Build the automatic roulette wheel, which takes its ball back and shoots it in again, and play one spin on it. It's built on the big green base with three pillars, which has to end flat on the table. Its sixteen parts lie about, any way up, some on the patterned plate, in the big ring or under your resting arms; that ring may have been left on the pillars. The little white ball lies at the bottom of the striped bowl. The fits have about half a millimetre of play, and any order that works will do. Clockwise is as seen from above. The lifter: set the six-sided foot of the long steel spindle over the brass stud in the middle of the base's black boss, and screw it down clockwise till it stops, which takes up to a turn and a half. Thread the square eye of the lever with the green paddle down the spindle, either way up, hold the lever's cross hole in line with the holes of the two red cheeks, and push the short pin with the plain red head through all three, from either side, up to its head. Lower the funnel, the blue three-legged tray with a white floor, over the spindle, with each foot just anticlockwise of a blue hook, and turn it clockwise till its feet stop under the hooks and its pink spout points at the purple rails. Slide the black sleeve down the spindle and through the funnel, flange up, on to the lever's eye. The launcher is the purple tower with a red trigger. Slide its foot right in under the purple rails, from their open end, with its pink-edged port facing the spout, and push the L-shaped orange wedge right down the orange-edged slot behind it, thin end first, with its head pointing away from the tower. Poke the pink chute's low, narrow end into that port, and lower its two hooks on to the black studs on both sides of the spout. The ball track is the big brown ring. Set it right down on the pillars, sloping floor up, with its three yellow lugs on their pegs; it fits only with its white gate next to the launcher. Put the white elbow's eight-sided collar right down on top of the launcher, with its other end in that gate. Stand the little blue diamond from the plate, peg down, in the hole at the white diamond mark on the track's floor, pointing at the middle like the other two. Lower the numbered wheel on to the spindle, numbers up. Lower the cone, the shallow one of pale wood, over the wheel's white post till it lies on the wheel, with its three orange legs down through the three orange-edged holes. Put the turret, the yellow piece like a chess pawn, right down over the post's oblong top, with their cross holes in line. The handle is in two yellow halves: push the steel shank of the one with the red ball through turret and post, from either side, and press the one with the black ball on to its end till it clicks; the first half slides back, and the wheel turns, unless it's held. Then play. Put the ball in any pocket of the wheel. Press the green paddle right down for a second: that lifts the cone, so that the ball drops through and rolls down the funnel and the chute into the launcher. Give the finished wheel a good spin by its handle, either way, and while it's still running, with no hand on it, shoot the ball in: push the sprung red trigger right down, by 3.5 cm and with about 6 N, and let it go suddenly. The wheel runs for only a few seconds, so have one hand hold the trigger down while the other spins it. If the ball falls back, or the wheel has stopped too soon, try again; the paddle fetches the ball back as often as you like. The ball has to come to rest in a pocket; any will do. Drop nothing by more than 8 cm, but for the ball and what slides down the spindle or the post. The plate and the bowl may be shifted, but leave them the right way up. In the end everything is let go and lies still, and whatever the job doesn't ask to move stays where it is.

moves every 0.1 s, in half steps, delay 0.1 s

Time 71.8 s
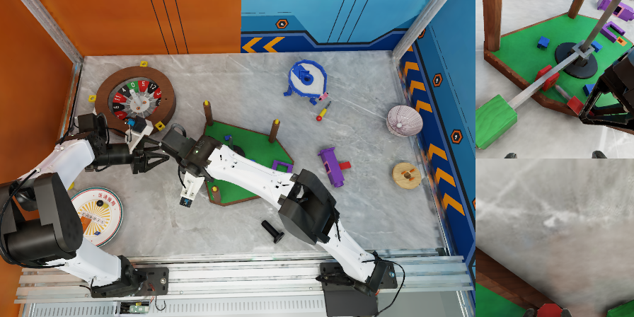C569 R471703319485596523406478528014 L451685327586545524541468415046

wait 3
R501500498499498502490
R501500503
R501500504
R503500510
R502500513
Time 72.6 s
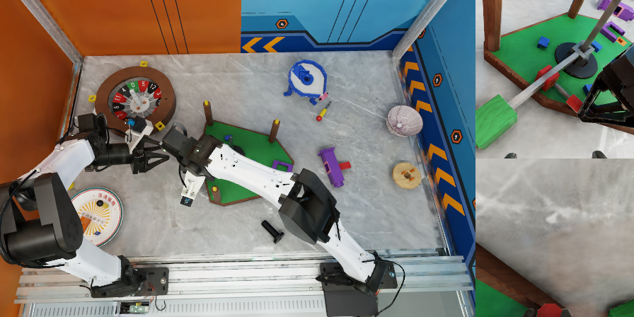C569 R471703319485596522406479528014 L451685327586545524541468415046

R500500511
R502500513
R502502511
R502502511
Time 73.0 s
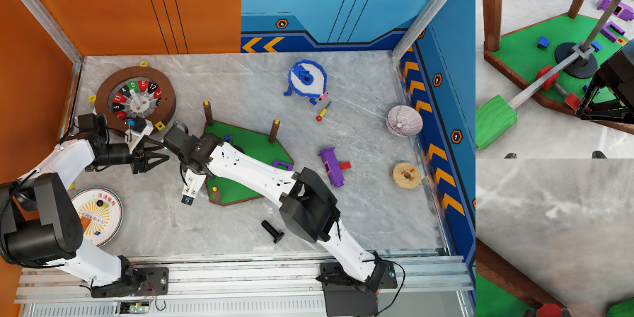C569 R471703320484596522406478527014 L451685327586545524541468415046

R501502509
R502502507
R500504506
R501504504
R501504504
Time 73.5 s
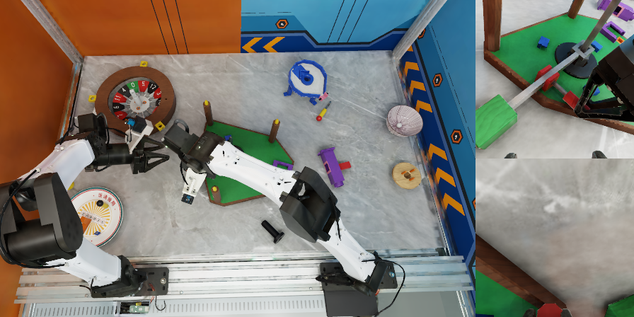C569 R472703321483596522406478527014 L451685327586545524541468415046

R501504503
R501504503
R501502503
R501504503
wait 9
R504502508503502499490
R506502513
R506502517504504499490
R509502522
R508502518
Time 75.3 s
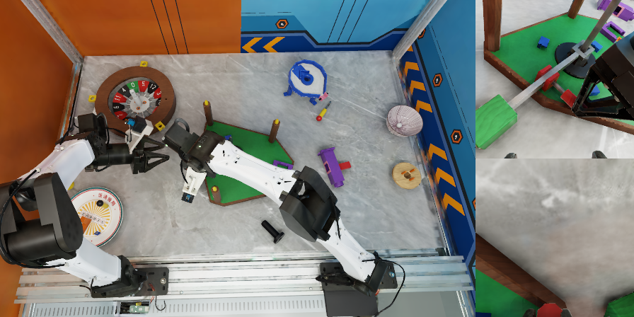C569 R472703322483596523407477528014 L451685327586545524541468415046

R507500511
R505500508
R505500508
R508500514
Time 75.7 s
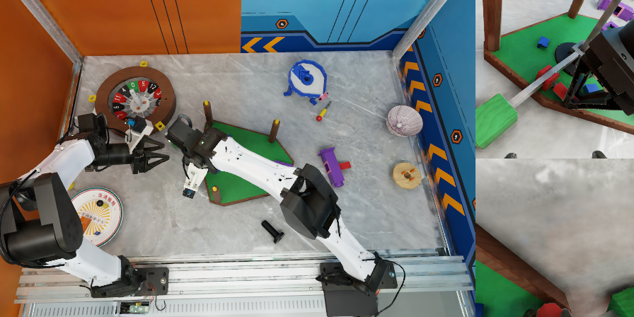C569 R472703325483596524407476529014 L451685327586545524541468415046

R507500511
R507500511
R506500513
R506500513
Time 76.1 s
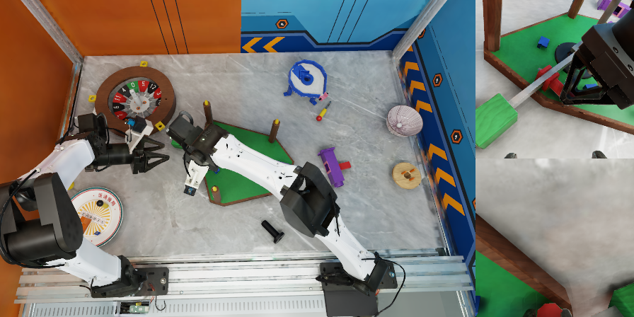C569 R473703327483596524407477528014 L451685327586545524541468415046

R507500511
R507500511
R506500513
R506500513
R507500511
R507500511
R506500513
R506500513
R504500508500500500514
R499500502500500500511
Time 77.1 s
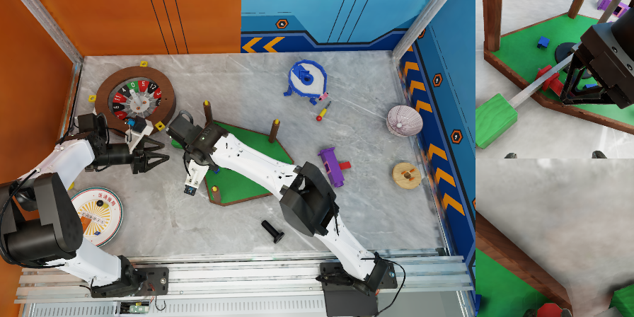C569 R473703327483596523407477528015 L451685327586545524541468415046

R499500502500500500509
R495490496
R493486491
R493488491
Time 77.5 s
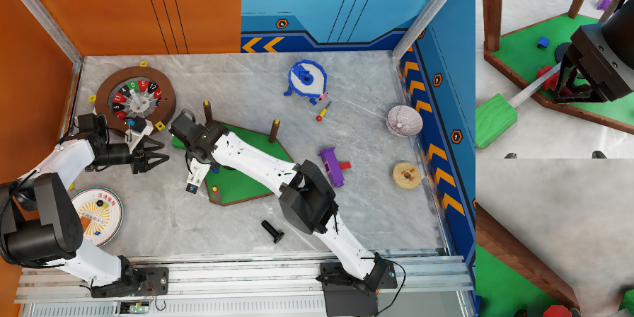C569 R474704328485596523407478529025 L451685327586545524541468415046

R493486491
R493488491
R493488491
R494488494
R497488497
R497488497
R497488497
R497488497
R497488497
R497490497
R499490497
R498490499
R500490500
R500490500
R500490500
R500490500
R500492500
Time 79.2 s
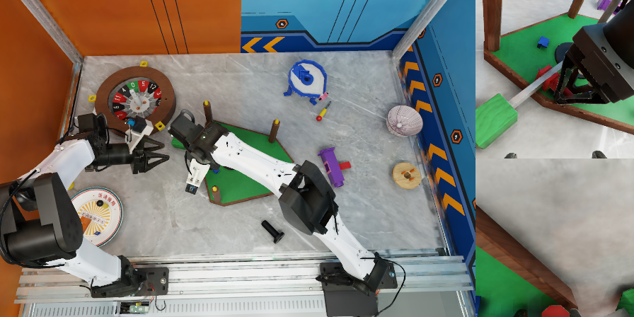C569 R474704328484596523407478529025 L451685327586545524541468415046

hold
hold
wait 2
R501492496
R501482492
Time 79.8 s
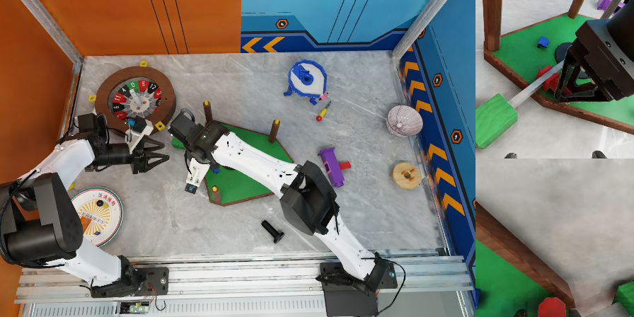C569 R474703328484596523407477529025 L451685327586545524541468415046

R500458472499500502500
R496436454498502506500
R494426413495504515500 L508498503489498502500
R496430377489508519500 L515496505475494504500
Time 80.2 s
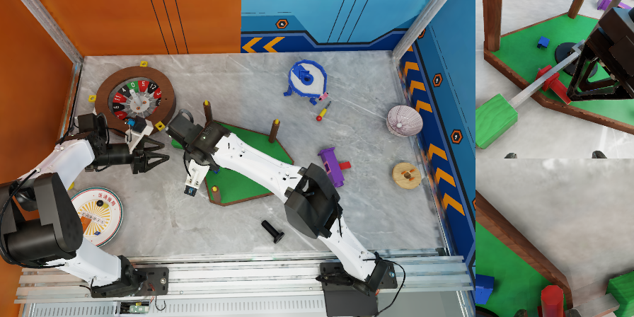C569 R474697324483596523407476528025 L451685327586545524541467415046

R504450350482510521500 L532490512449484511490
R497460344478512526500 L544484520429476519490
R516466352470516530500 L553474524416462527495
R538472354463518527500 L554472520407450534500
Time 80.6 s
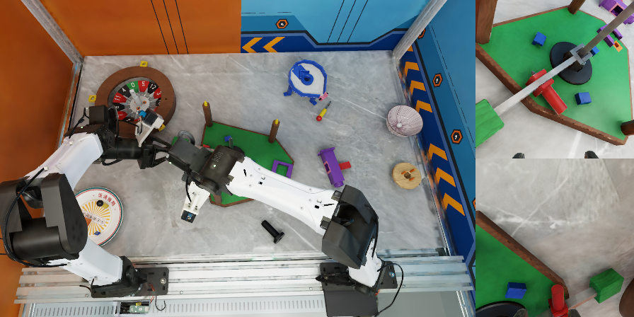C569 R475684302472594521411466530024 L458684328583554517547451426037

R565458411460528528500 L553472511405436538500
R578442443453534530500 L549470507406428542500
R590428469449536530500 L544466501413416545500
R600426500451540529500 L541460498421408548500
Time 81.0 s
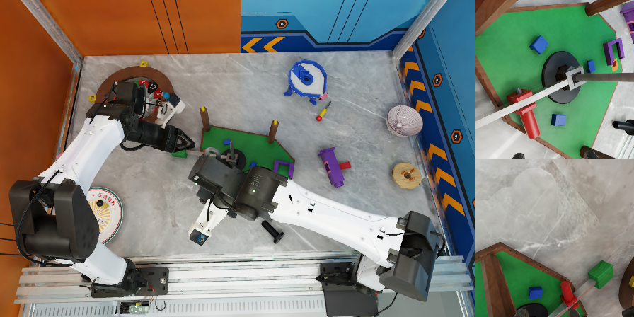C569 R484671290456589514423454544024 L470678330569572507569437465037

R594418517460540534500 L538460490430400547500
R590414509463536538500 L535456487437394545500
R589414494463532542500 L530452483450388544500
R590414486465532545500 L525446484459384543500
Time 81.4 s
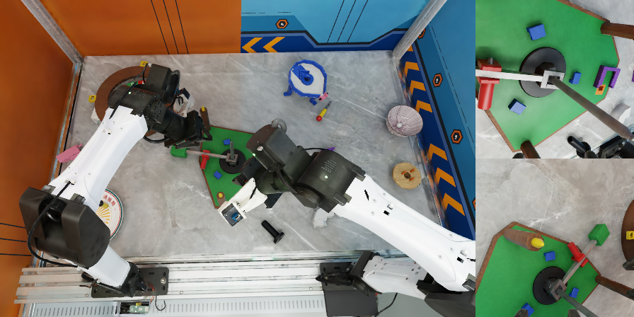C569 R502654294443581514444449566024 L481669327550586506585449516037

R591418472466530547500 L524454486469380538500
R588420462468528548500 L524458492478376532500
R589432460470528547500 L533490514487374525500
R591444465472528543500 L541518532492374521500
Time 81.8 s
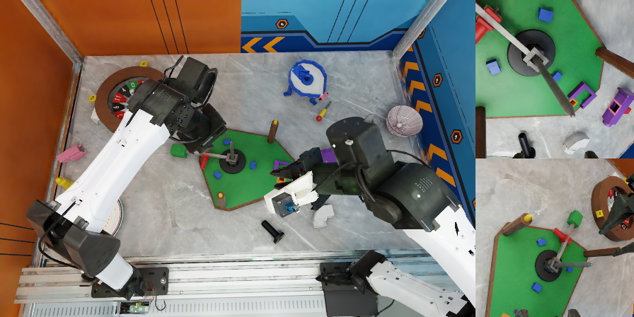C569 R521638291428566521472444578024 L490658323533593515571465562037

R596480494474532531500 L540544549494388521500
R601510522474534518500 L535556555496400524500
R608538544474534507500 L514554548496428522500
R612550554476532502500 L494550534497448520500
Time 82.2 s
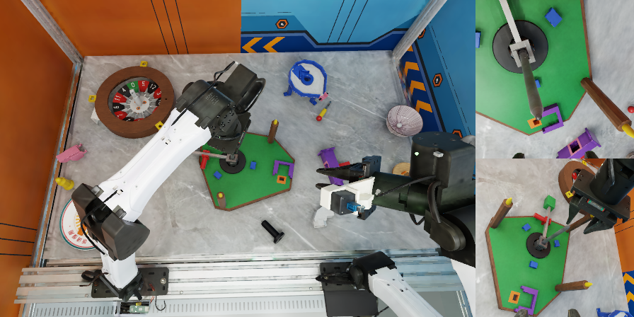C569 R541631292427556538501445583024 L501663326516596521537474589037

R620552546479532505500 L477546522504468512500
R624546534483532506500 L476546519511478504500
R624538516486534514500 L477558517502486511500
R623530502489536517500 L484550522497490514500
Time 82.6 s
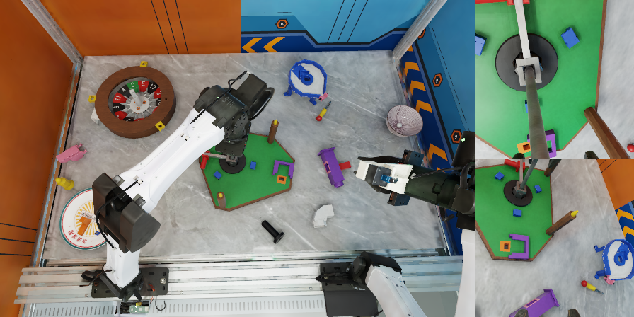C569 R565638300442562553524451584024 L500673327506598519525480595037

R582522498489532530500 L488540527487492523500
R542518501489528541500 L480560525472492535500
R463516508486512557500 L474564514469494538500
R410508512480506567500 L462558499472494537500
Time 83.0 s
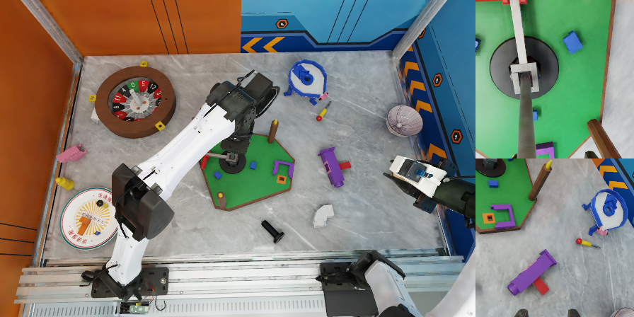C569 R580642299449561561545459579024 L502678330500599512524488596037

R378500509476500572500 L460538500483496528500
R372490507471498574500 L463520503492496521500
R405486510470502566500 L466512505496496516500
R432486516471504556500 L472510507499496515500
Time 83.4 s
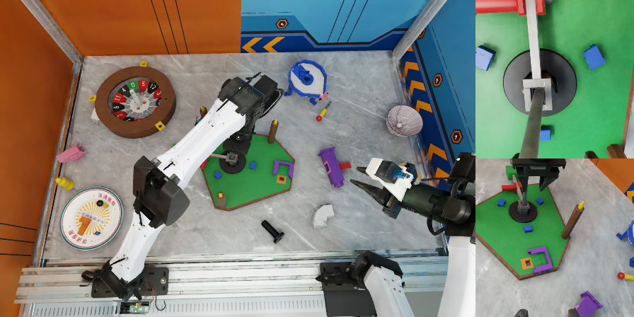C569 R561644296432552552549479585024 L500683329492600503524499597037

R466486522479506539500 L474510507500496513500
R484490522485504529500 L476510508500498513500
R492490521491502520500 L480510508498498510500
R494494517494498517500 L486510503499498508500
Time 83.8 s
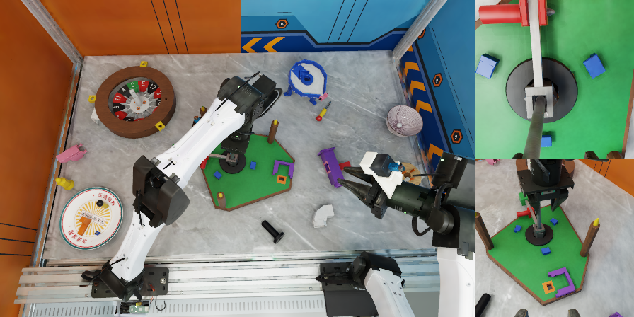C569 R556643296427546551554493584024 L498683329489599503523499597037

R493496514495498513500 L491508501500498506500
R493498512495496513500 L494506500
R494500511496496511500 L494504500
R497502508497496508500 L496504501
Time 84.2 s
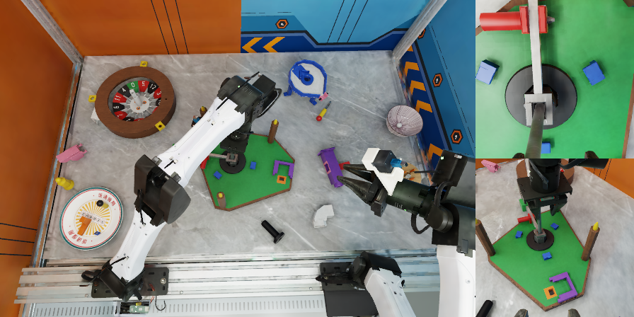C569 R555643297425543550554496584024 L497683330487599503522500597037

L496504499
L498504499
L498504499
hold
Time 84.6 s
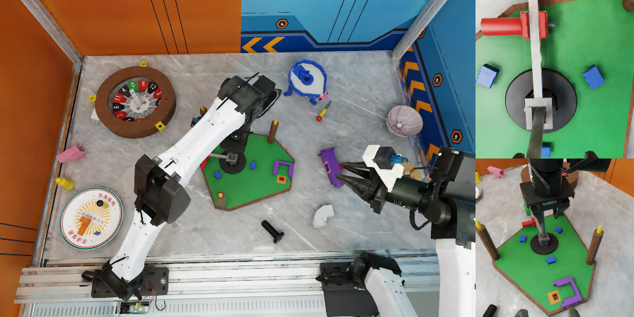C569 R554643298423542548553499585024 L497684330486599503522500598037

hold
L504502499
L505500498
L504500499
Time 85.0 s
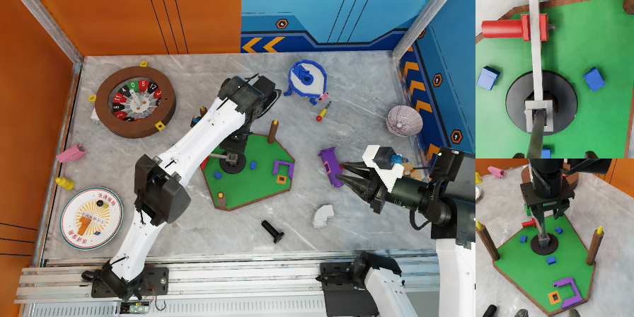C569 R554643298423541548553499585024 L496684330485599503522500598037

L504500499
L504500499
L504500499
L504500499
L504500499
hold
